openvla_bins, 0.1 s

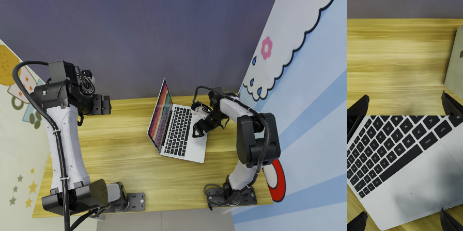R 128 77 902, -38 54 75, 72 -34 61, 88. L -279 -26 682, 1 7 100, 100 -7 0, 92. Camera 867, -2 -54 -84

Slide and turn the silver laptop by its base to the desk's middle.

131 122 133 133 123 122 245 128 128 128 128 128 128 255
